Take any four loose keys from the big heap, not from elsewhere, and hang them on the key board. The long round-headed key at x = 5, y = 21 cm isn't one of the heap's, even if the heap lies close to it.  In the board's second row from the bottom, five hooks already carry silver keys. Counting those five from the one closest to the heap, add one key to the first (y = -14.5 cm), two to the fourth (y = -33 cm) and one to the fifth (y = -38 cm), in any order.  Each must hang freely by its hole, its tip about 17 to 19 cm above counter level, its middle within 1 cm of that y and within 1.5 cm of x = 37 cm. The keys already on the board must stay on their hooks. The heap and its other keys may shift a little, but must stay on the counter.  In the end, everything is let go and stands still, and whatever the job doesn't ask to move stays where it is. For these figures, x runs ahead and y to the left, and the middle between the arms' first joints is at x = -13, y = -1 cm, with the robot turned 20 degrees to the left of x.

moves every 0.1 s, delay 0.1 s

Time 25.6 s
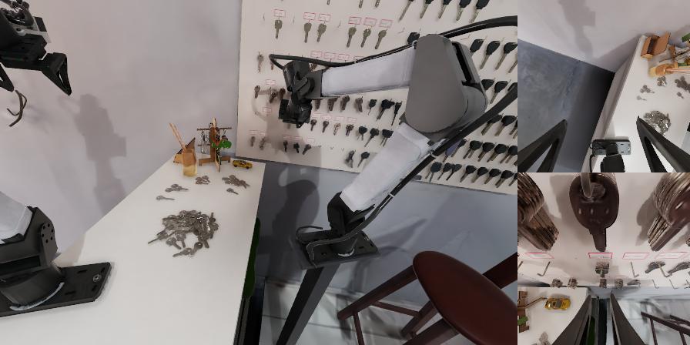C532 R533545423508555583599503489022 L383527358490590543597500523092

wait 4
R495499494499496501495
R490497488499491501495
R474494472497477503494
R462489458497466504500
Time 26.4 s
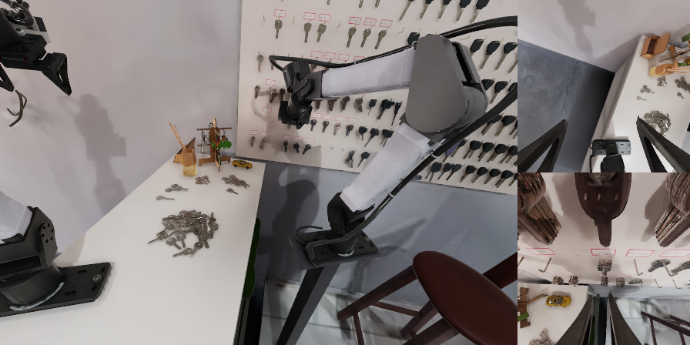C532 R532547422504557582600502494017 L383527358490590543597500523092

R443486446496453507500
R429490439495444507500
R420501435492438506500
R417508432491436504500
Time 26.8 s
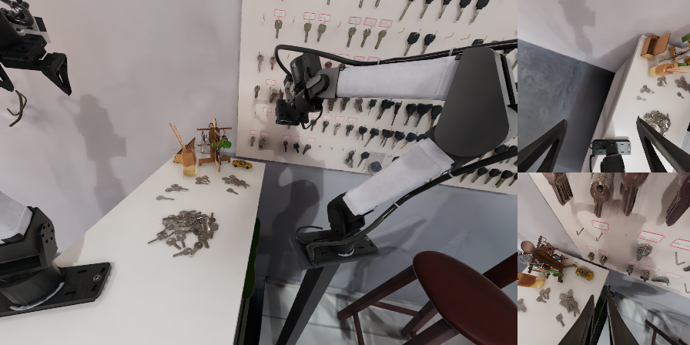C532 R518544408467560573593509535015 L383527358490590543597500523092

R417513431490435503500
R419517431490435502500
R422520434490435502500
R423515436492435504500
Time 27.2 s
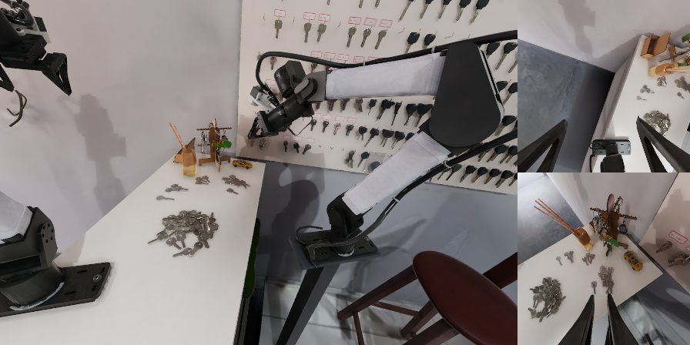C532 R494554389434569530556519581015 L383527358490590543597500523092

R427516439494438505500
R432521440495441505500
R440529444497450505500
R446534449499458506500
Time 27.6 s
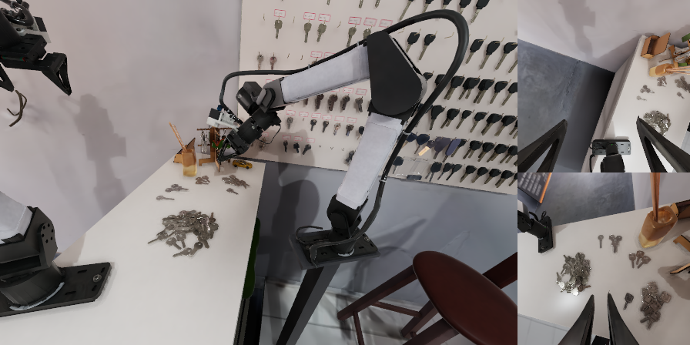C532 R473568372435572478502531595015 L383527358490590543597500523092

R458536456500471507500
R465534465500481507500
R478529472499490505500
R489533473497494501500
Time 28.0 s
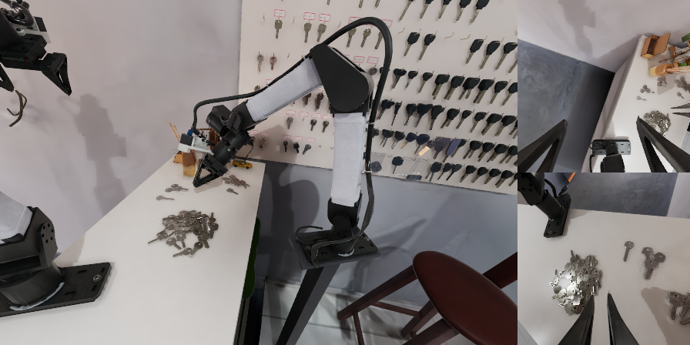C532 R459582360440570461473529592015 L383527358490590543597500523092

R496526478496497499500
R498518482496498498500
R499508487496499498500
R498503490497499499500
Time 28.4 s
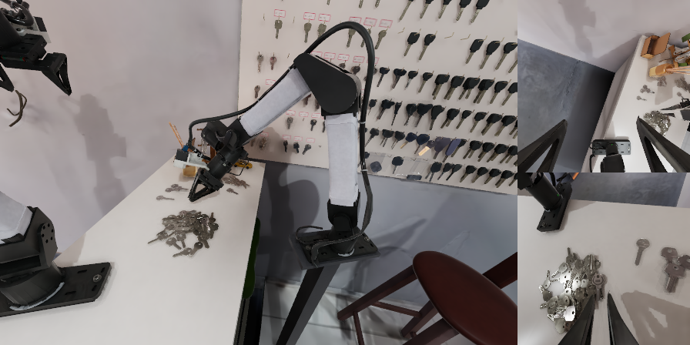C532 R457590356441569458470529591015 L383527358490590543597500523092

R499502492497499499500
R499502492
R499502492497499499500
R499501492
R499500492
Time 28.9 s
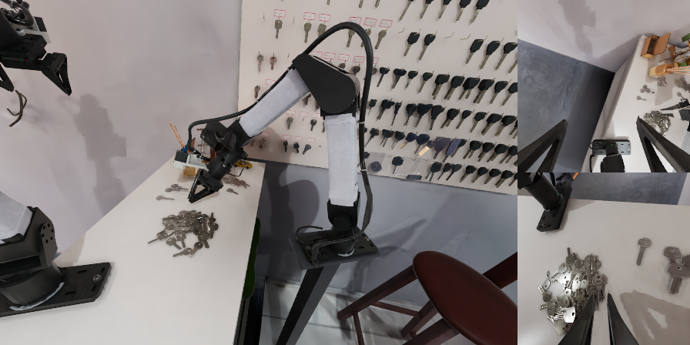C532 R457591355441569458470529591015 L383527358490590543597500523092

R499499494
R500499496
hold
hold
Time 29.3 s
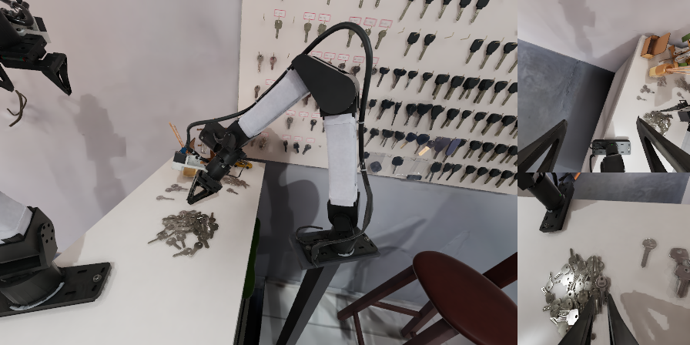C532 R457591353442569456469531590015 L383527358490590543597500523092

hold
hold
R502506500
R503510500
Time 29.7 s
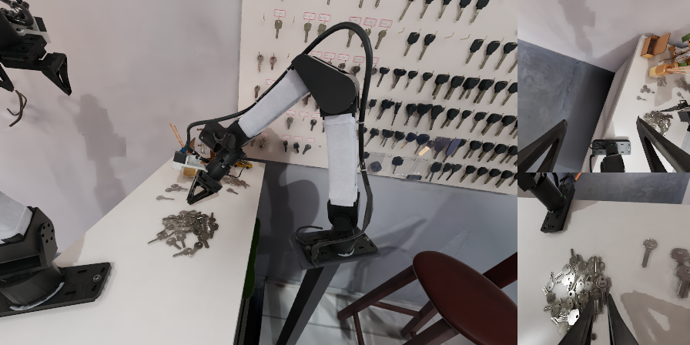C532 R457591353442568456469532590015 L383527358490590543597500523092

R502509500
R501508500
R500506500
R500508500
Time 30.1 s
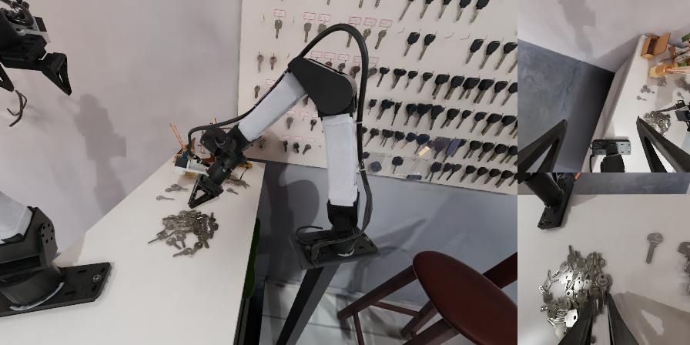C532 R458594353442569456469532590015 L383527358490590543597500523092

R500507499
R500506499
R500506499
R499504500
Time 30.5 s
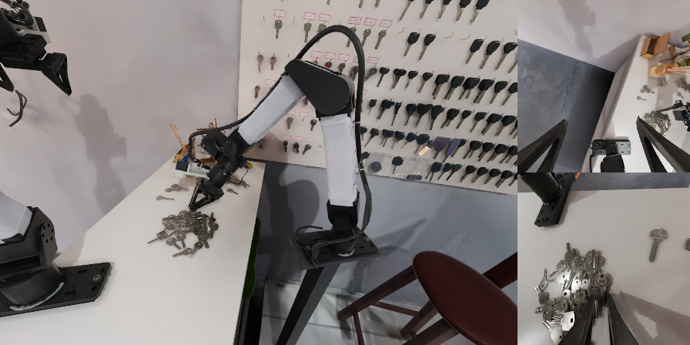C532 R458596352442568456469532590015 L383527358490590543597500523092

R500503500
hold
hold
R498499501
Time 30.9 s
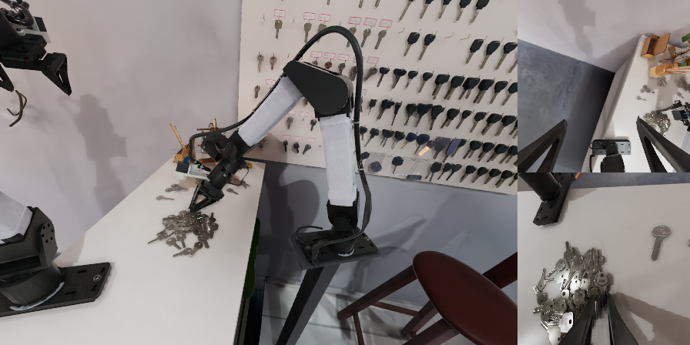C532 R458597352442569456469532590015 L383527358490590543597500523092

R498499501
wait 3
R500501502
R500503502
R500504501
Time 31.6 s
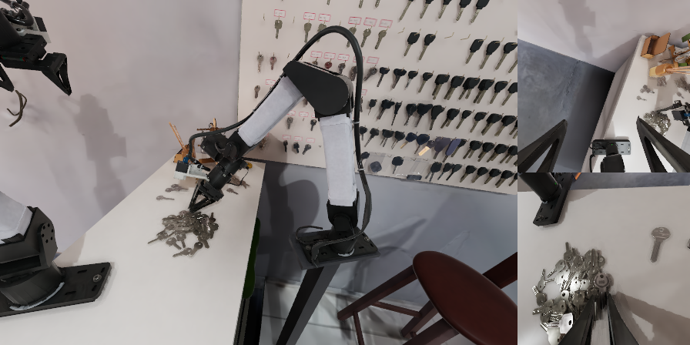C532 R458597352442568456469532590015 L383527358490590543597500523092

R501505501
R502505500
R502504500
R502504500500500499495
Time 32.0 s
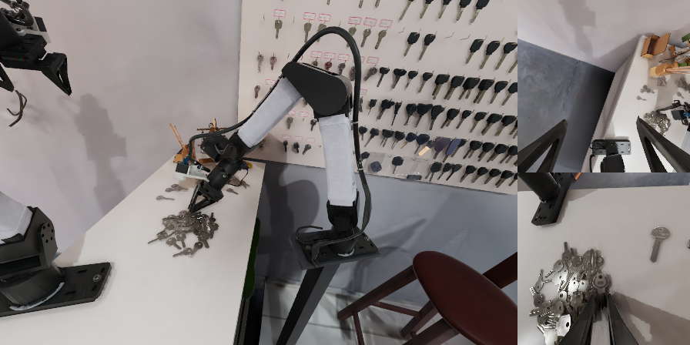C532 R458598352441568456469531590015 L383527358490590543597500523092

R502503500500500499495
R502503500500500499495
R502503500500500499495
R502503500500500499495
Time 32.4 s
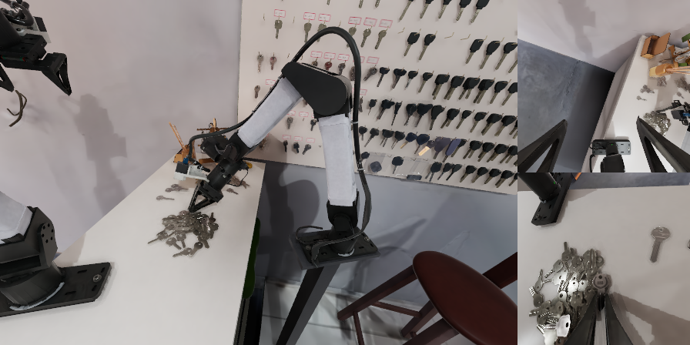C532 R458598352441568456469531590008 L383527358490590543597500523092

R502503500500500499495
R502503500500500499495
R502503500500500499495
R500497501501500501506
R499491502502500502500
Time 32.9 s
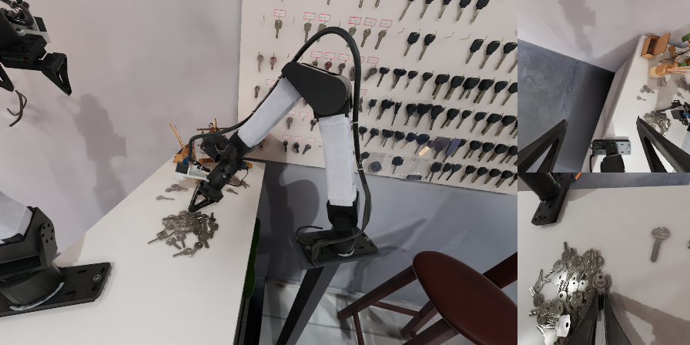C532 R458598352441568456469531590007 L383527358490590543597500523092

R496480503504500505500
R494469504505500508500
R494469504505500508500
R494471505505500508500
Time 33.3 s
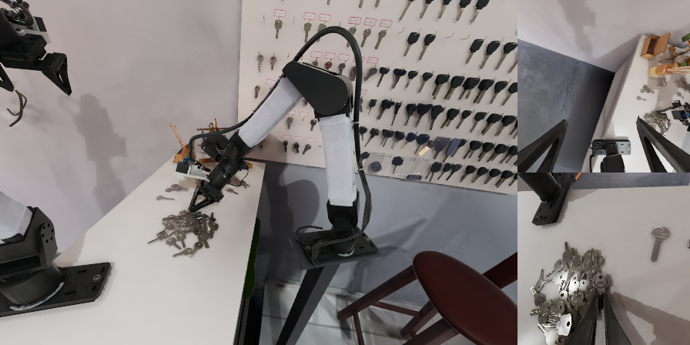C532 R458597352441568456469531590007 L383527358490590543597500523092

R495476504504500506500
R495480504504500505500
R495480504504500505500
R495480504504500505500
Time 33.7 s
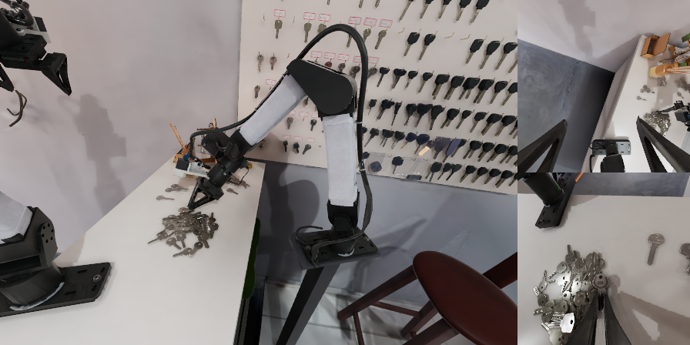C532 R457595352440567457468529590007 L383527358490590543597500523092

R496483503503500505500
R497489503502500503500
R498496502
R499499502
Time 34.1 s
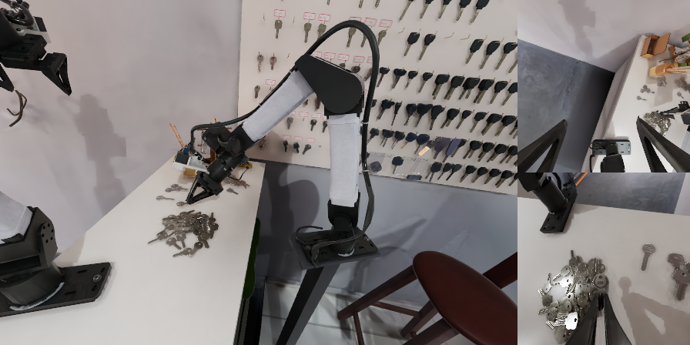C532 R457590353437566458467526591007 L383527358490590543597500523092

hold
hold
hold
R499499501
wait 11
R499495503500502500500
R499491505501504501500
R501480510501509501500
R504471514501514502500
R512462520502520502500
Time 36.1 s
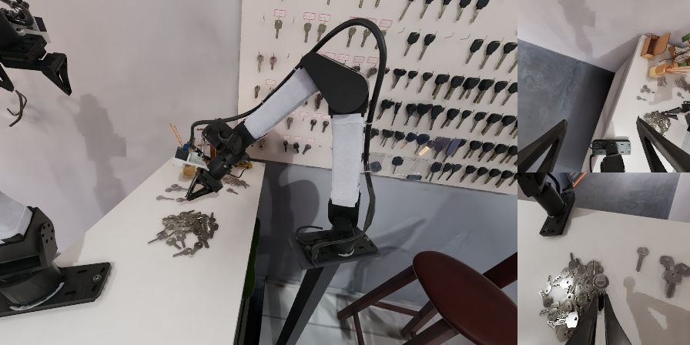C532 R456586354434565462470523593007 L383527358490590543597500523092

R521461525501525500500
R530464529500528499500
R535468530500530498500
R541474531500531497500
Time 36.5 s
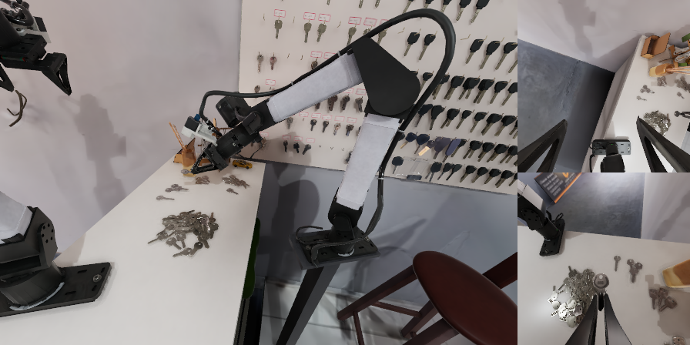C532 R461568362423562482490516598007 L383527358490590543597500523092

R543477531500532497500
R547480532500532497500
R549483532500532497500
R551486532500532496500
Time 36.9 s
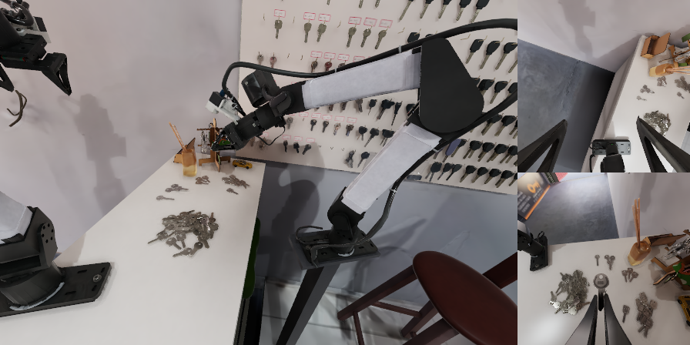C532 R474553371420560508520513597007 L383527358490590543597500523092

R552487532501532496500
R553489533501532496500
R554487534502532497500
R555486533503532497500
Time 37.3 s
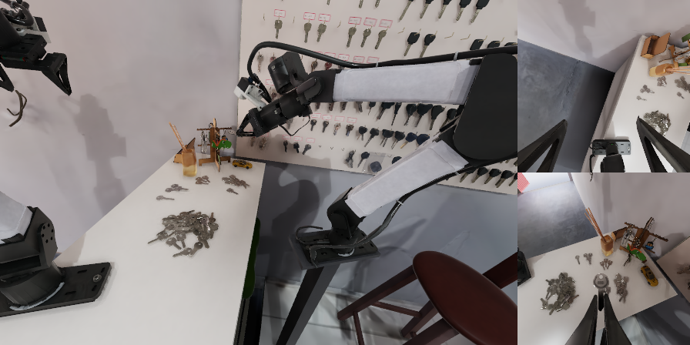C532 R490545380428561533549510587007 L383527358490590543597500523092

R556484533504531498500
R557482533505531498500
R558480533505531498500
R558483532504531497500
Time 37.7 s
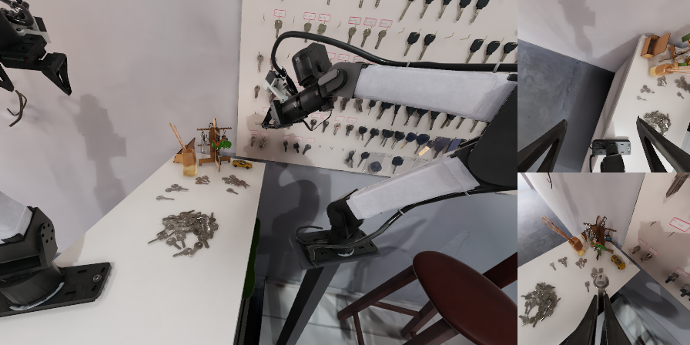C532 R509540389443560556573505568007 L383527358490590543597500523092

R559485531504531497500
R561488530504531496500
R562490528504531496500
R563492527503530496500
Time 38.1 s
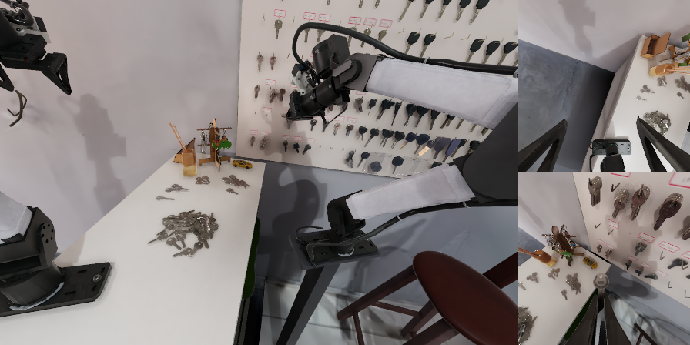C532 R527535398466558574591500542007 L383527358490590543597500523092

R564495526503530496500
R564498526502529495500
R562501527502528495500
R561506527500523496500
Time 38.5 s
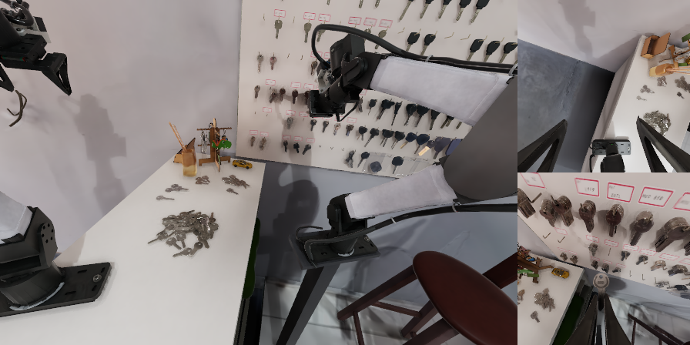C532 R547533405493555583599496511007 L383527358490590543597500523092

R560510526499519496500
R553515522499512497500
R542519520498505497500
R529525516496500498500
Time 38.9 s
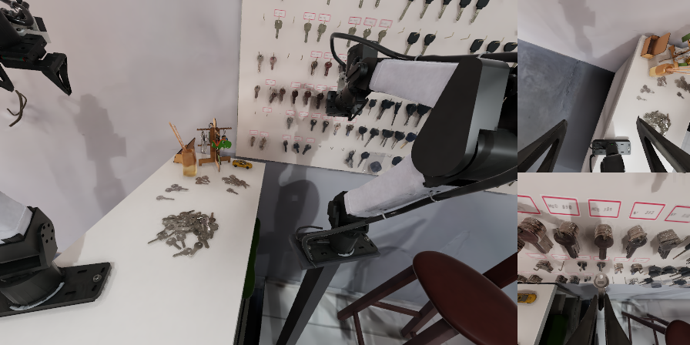C532 R568532413515551585599493487007 L383527358490590543597500523092

R521533513493497499500
R512533509492495500500
R506528507493495501500
R500523505495496501500
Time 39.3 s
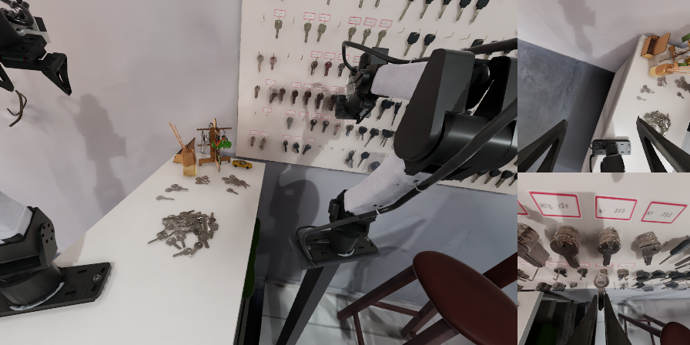C532 R576534416517551584599492485007 L383527358490590543597500523092

R499522504495497501500
R499522503495498501500
R499521502495498501500
R500522502494499501500
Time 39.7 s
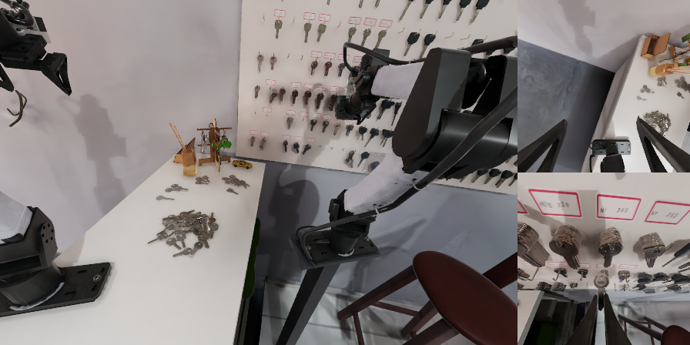C532 R576535417515551585599492487007 L383527358490590543597500523092

R500521502494499501500
R500517502495499501500
R500510501
R500504500
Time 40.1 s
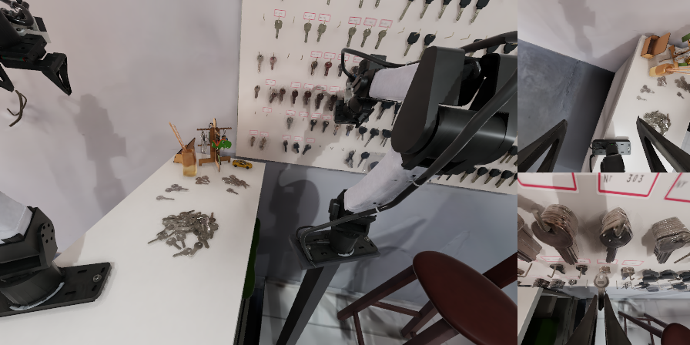C532 R576539417514555583599492488007 L383527358490590543597500523092

hold
hold
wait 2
R503502500
R506502501
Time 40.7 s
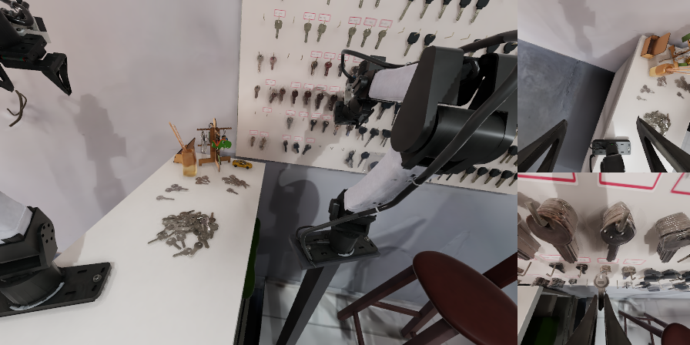C532 R576540417513555582599492489007 L383527358490590543597500523092

R507502501
R504503501
R500503501
R499502501
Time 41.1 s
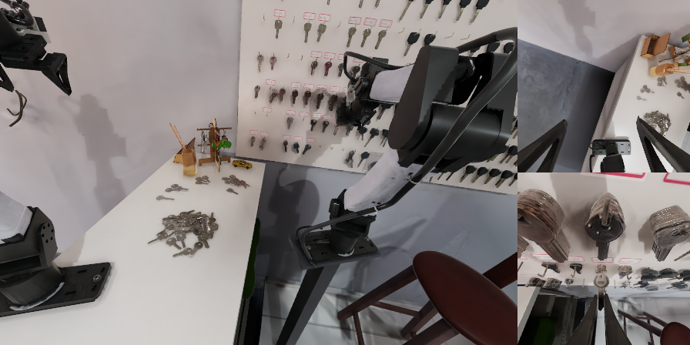C532 R579541417514556582599492488007 L383527358490590543597500523092

hold
hold
hold
R500500501
hold
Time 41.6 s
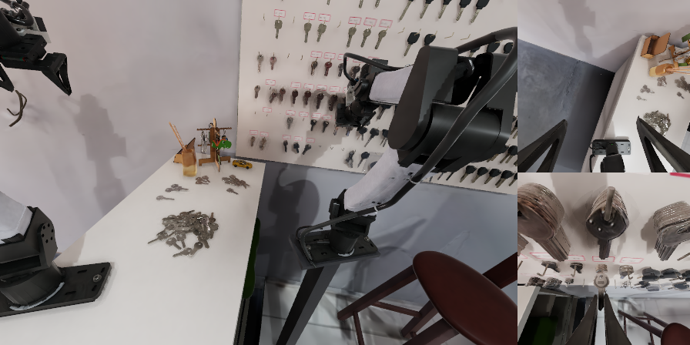C532 R578541418514555582599493489007 L383527358490590543597500523092

R500502500
R500503500
R500504500
R500505500
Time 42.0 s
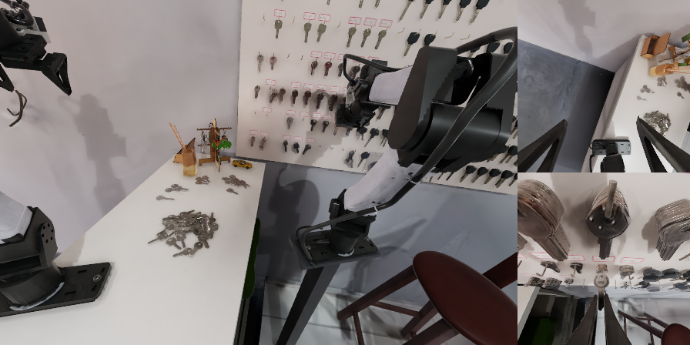C532 R578542418513555582599492489007 L383527358490590543597500523092

R501506500
R501506500
R501504500
R501502500
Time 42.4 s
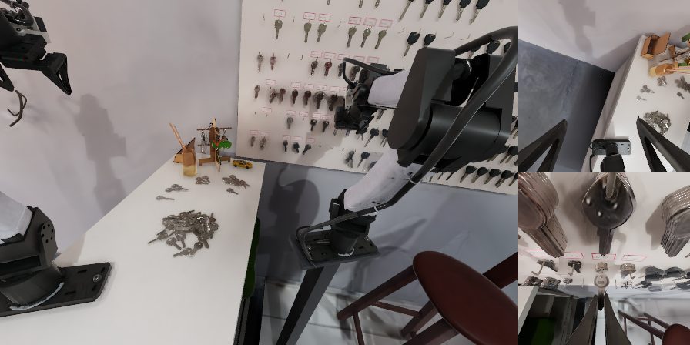C532 R579544418513555582599493489007 L383527358490590543597500523092

hold
hold
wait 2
R500500500500500500516
R500500500500500500516
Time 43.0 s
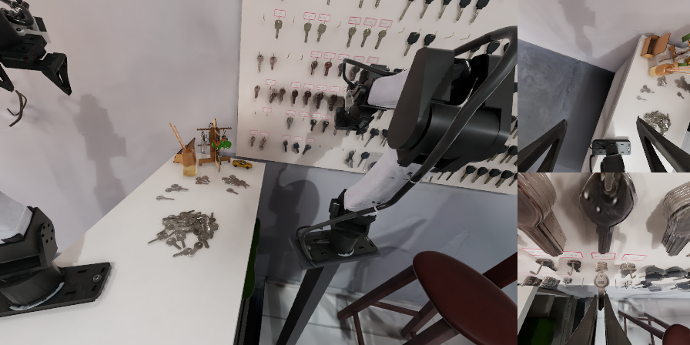C532 R579544418513555582599493489010 L383527358490590543597500523092

R500500500500500500510
hold
hold
hold
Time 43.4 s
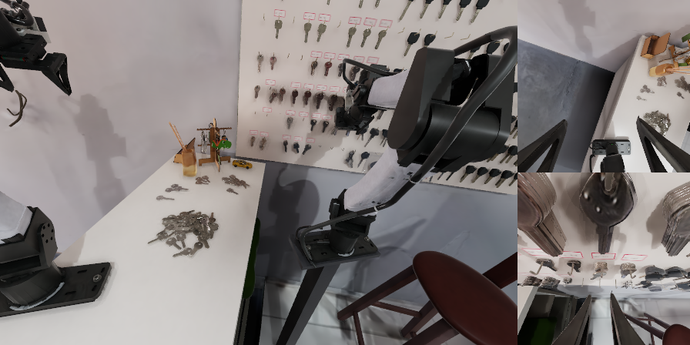C532 R579544418513555582599493489022 L383527358490590543597500523092

hold
hold
hold
hold
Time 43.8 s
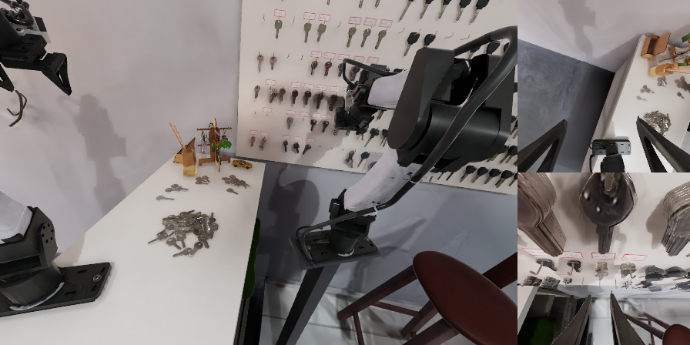C532 R579544418513555582599493489022 L383527358490590543597500523092

hold
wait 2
R493499496500496500495
R487498491500492501495
R468495479499480502493
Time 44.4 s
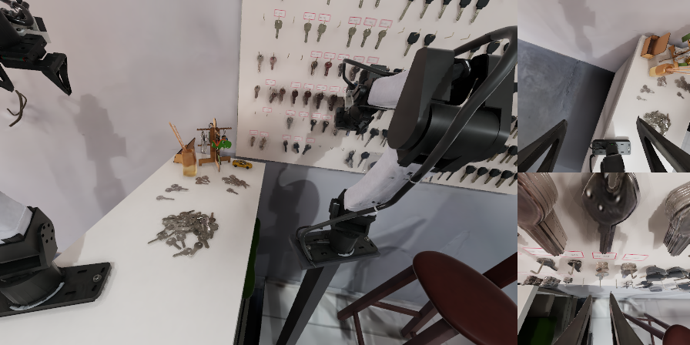C532 R578545418512556582599493491019 L383527358490590543597500523092

R451490468499470502500
R431486462499458503500
R419488460499450503500
R410490461500445503500
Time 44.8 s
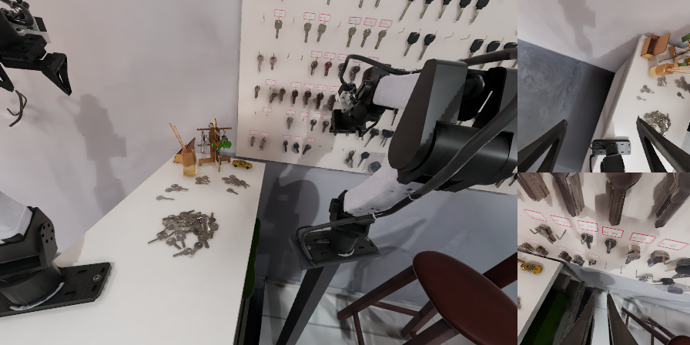C532 R565546407487562577598498518014 L383527358490590543597500523092

R405486463502443503500
R405486463503443503500
R408487463503444503500
R411495463501445502500
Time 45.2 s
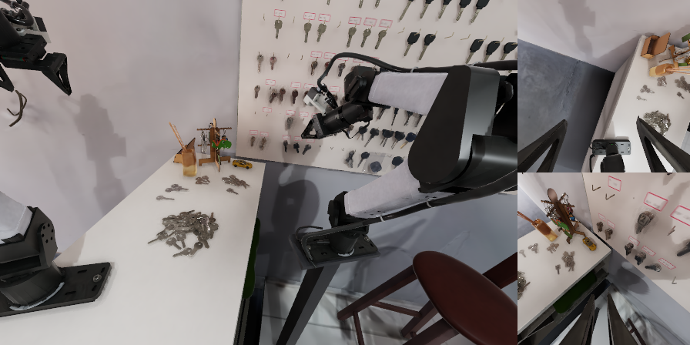C532 R536549394445566552572505569014 L383527358490590543597500523092

R413500463500447501500
R416504463500448501500
R418507463500448501500
R420512464500449500500
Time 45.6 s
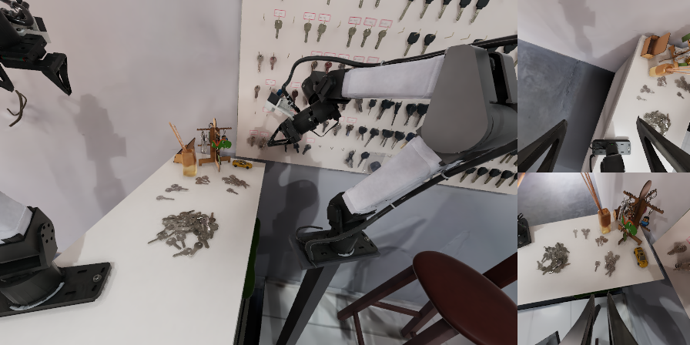C532 R508554382427568509522511597014 L383527358490590543597500523092

R421515464500448500500
R424521464501450500500
R426525465502452502500
R432532465503459503500
